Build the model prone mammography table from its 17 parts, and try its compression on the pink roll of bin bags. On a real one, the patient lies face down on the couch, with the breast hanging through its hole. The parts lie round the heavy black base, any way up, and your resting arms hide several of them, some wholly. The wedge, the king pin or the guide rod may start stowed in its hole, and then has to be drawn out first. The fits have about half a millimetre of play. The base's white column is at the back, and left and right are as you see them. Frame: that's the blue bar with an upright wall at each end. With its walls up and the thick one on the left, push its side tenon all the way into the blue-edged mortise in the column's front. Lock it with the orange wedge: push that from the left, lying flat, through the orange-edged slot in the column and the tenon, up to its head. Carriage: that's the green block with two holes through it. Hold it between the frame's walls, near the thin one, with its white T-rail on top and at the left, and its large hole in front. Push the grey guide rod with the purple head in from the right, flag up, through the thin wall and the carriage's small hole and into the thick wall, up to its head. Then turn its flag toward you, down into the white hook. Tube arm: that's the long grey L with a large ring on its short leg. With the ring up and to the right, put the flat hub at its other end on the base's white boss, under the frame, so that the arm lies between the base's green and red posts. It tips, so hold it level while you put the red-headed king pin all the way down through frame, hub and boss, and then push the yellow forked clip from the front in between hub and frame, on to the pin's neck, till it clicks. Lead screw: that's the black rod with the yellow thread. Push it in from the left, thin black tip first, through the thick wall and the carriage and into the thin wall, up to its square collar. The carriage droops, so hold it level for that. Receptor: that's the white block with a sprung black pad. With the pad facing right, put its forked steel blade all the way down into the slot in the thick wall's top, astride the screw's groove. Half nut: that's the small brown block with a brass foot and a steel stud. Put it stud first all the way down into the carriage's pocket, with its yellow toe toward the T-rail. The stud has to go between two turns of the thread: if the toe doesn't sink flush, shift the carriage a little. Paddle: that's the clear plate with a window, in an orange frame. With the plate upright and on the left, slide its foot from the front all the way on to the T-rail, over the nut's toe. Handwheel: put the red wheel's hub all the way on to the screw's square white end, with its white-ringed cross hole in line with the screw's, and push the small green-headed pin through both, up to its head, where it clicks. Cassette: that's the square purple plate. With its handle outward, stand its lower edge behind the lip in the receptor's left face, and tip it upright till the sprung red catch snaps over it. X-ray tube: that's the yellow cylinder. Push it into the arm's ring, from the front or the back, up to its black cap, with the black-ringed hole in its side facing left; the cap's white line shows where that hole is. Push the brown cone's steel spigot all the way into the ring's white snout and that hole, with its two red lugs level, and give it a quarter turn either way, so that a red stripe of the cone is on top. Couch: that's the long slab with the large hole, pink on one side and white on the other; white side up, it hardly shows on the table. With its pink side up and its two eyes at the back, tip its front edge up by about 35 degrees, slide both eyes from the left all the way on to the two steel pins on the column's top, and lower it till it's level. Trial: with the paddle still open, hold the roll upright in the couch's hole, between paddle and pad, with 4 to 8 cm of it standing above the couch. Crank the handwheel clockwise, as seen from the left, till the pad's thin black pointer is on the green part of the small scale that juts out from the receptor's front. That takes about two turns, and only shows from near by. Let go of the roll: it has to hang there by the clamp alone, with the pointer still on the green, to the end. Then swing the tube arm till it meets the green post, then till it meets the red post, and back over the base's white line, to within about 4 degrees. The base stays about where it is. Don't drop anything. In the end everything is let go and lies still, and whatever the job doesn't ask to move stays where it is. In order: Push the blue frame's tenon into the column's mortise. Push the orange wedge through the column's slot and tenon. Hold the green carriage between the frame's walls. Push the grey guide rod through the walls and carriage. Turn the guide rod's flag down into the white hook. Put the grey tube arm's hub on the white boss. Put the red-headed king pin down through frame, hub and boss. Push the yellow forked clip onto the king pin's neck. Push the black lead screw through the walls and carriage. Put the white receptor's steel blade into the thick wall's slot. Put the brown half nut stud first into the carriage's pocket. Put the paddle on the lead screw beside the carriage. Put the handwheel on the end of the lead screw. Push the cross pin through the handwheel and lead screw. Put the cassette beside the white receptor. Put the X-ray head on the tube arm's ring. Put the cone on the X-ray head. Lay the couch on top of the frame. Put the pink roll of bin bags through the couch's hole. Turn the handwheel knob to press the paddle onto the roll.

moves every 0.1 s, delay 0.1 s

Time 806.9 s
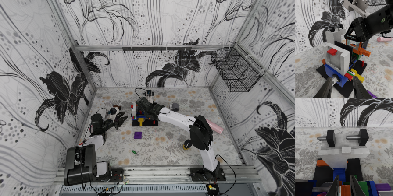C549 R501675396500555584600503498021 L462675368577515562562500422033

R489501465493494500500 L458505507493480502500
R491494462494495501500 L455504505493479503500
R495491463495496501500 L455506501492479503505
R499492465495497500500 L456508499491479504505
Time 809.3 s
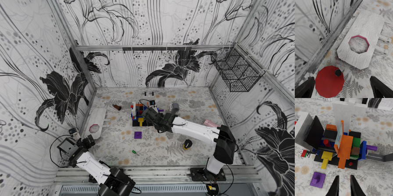C549 R507673366485570570598501520021 L396692331469569565589496546091

L501512473490490498500
L500512473490489498500
L501510479492493498500
L501513488494495498500
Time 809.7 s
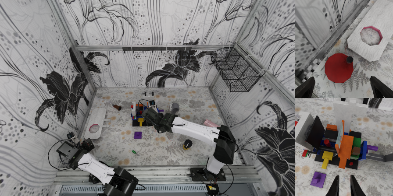C549 R506673365485570570598501520021 L395695323463575554582499557091

L500515495496497498500
L500516499497499498500
L500516501
L499513502
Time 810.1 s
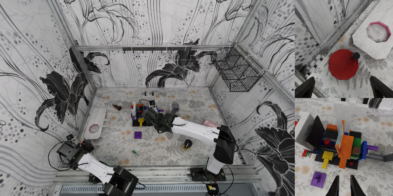C549 R506673365485570570598501520021 L394697320461578549579501561091

L498511503500499500500
L498511503
L499511503
L500508502
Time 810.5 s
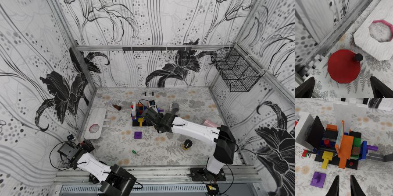C549 R506672365485570570598501520021 L393701321462579548579501561091

L501505501
L501504501
L502504500
L503505500
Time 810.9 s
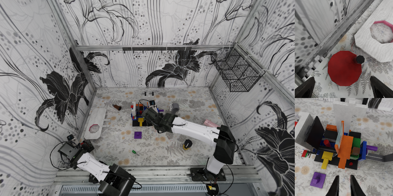C549 R506672365485569570598501520021 L392701321461578548579501562091

L503505500
L503504500
L502502500
hold
